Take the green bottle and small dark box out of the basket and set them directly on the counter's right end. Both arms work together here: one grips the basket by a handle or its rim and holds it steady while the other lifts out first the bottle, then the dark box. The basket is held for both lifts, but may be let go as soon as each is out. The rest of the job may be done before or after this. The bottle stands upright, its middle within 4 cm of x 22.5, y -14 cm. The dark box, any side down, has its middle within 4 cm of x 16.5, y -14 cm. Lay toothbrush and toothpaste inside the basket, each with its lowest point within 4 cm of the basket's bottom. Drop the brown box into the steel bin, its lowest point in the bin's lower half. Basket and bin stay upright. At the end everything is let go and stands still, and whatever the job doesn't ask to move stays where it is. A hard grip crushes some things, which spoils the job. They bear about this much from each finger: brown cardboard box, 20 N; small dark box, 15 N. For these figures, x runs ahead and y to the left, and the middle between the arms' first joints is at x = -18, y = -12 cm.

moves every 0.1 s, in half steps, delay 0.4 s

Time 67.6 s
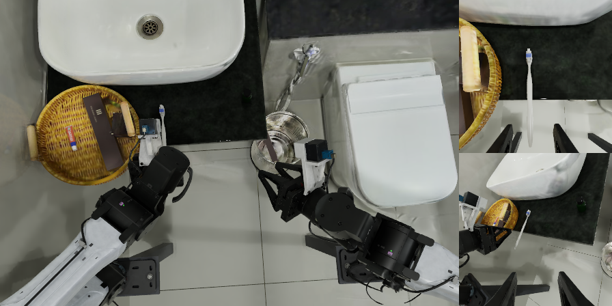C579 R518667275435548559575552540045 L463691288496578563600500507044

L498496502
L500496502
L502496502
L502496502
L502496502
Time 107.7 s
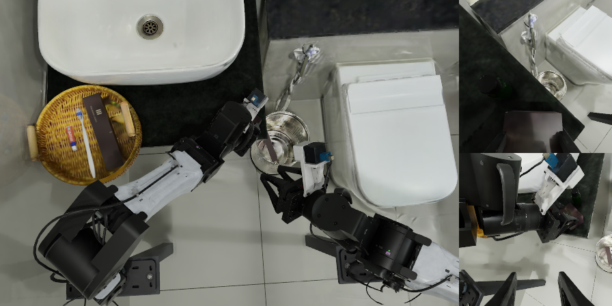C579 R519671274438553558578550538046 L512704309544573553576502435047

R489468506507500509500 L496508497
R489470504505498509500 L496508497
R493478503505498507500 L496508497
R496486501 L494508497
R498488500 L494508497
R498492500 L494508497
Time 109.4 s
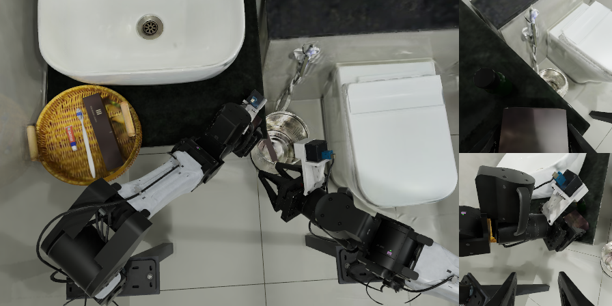C579 R518668275435548559575552540046 L511706309542574553576503435067

L489420484
L485384479
L484354477505502495500
L482346475503502494500
L480346472
L479346470
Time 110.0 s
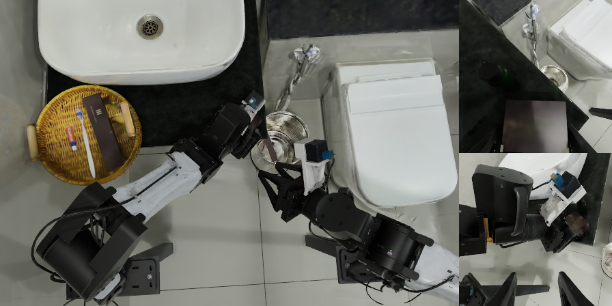C579 R518667275435548559575552540046 L509701307541575552576503435067

L482392473
L488436478
L491474482
L496482487
L501476494
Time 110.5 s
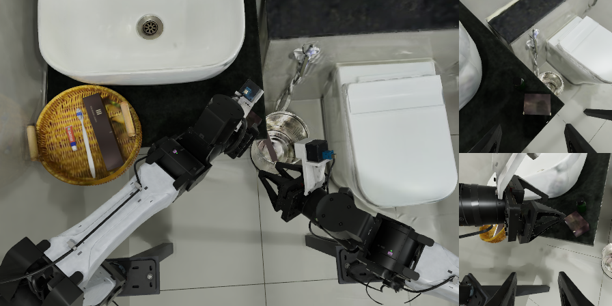C579 R518667275435548559575552540046 L507677304542573554576503436067

L505472497
L504470499505502495500
L506468499505502495500
L504470499505502495500
L504468499505502495500
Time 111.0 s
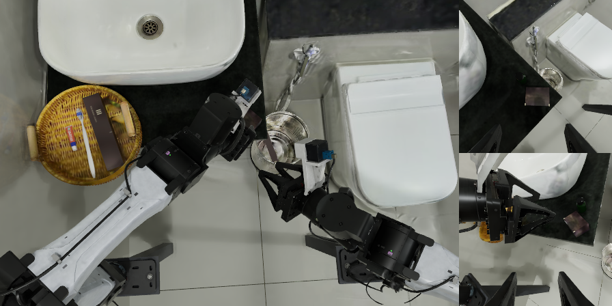C579 R518667275435548559575552540046 L505675302541575552576503435067

L504468501505502495500
L504468501505502495500
L504468501505502495500
L504468501505502495500
L504468501505502495500
L506468501505502495500
L506470501505502495500
L504474501505500495500
L502484500
L502486500
L502488498
L502488498
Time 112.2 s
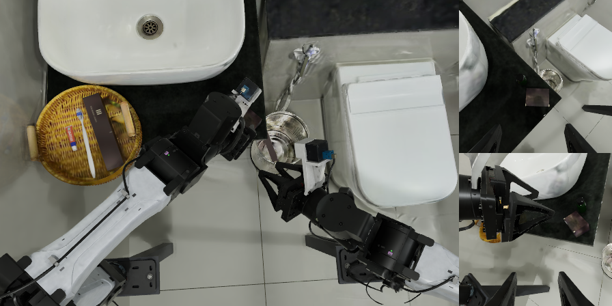C579 R518667275435548559575552540046 L505673302541575552576503436067

L502488498
L502488498
L502488498
L502488498
L502494500
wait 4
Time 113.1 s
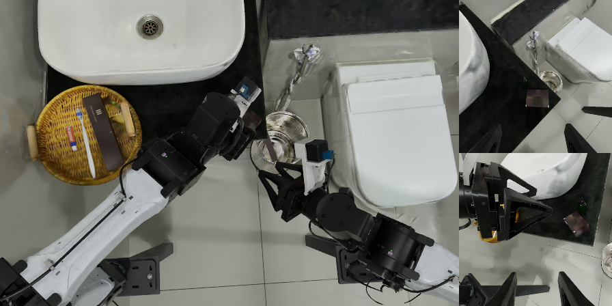C579 R518667275435548559575552540046 L505671302542574553576503436067

hold
hold
hold
hold
hold
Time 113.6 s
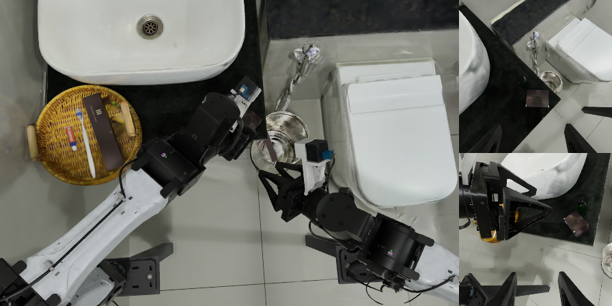C579 R518667275435548559575552540046 L505671302542574553576503436067

hold
hold
hold
hold
hold
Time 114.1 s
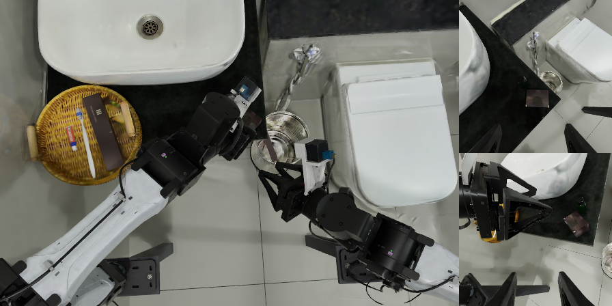C579 R518667275435548559575552540046 L505671302542574553576503436067

done
